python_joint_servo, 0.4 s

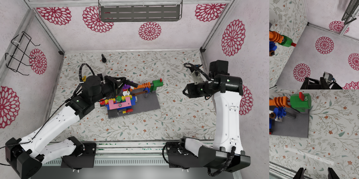R joints -11 75 84 -83 -21 -20, 255 -294 268, 34 29 -89, 24 -95 -22, 30. L joints -38 71 55 -2 10 -103, 306 27 299, 63 -71 -31, 40 -4 92, 16. Camera -42 -35 905, 44 1 -90, -1 -100 -2
right.servo_j([-0.200, 1.312, 1.468, -1.441, -0.360, -0.341])
right.gripper.move(0.030)
left.servo_j([-0.655, 1.238, 0.959, -0.042, 0.176, -1.794])
left.gripper.move(0.016)

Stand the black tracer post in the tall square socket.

left.servo_j([-0.661, 1.237, 0.920, 0.011, 0.175, -1.817])
left.gripper.move(0.000)
